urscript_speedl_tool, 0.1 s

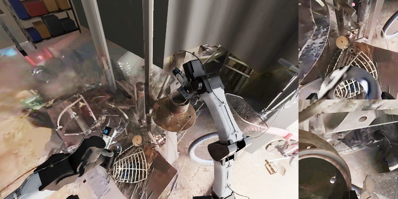R 191 528 550, 0 75 66, 76 -42 49, 3. L -163 609 264, 32 71 63, 90 -1 -44, 69. Camera 1665, 0 74 67, 100 0 0

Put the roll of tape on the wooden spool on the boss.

speedl(in_tool([-0.033, -0.043, 0.071, 0.19, -0.27, -0.31]), a=5) # right
rq_move(255) # right
speedl(in_tool([0.034, -0.027, -0.003, -0.15, 0.03, 0.13]), a=5) # left
rq_move(97) # left
